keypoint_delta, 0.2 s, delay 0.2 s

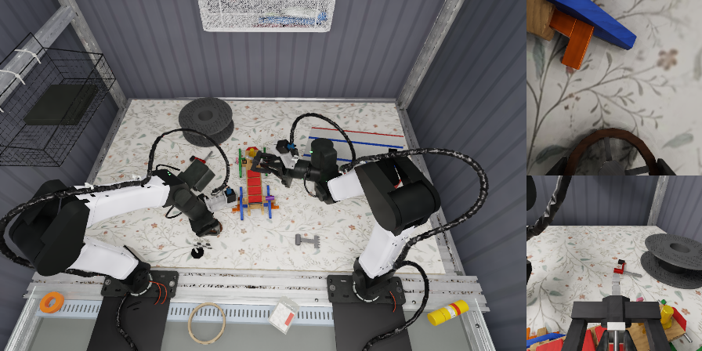R -4 684 510, -93 17 33, 32 -10 94, 10. L -160 790 364, 32 95 0, 41 -14 -90, 62. Camera 818, -1 83 56, 100 1 0

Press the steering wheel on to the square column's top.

R500500500503499510497501490 L500486500483505537516494464
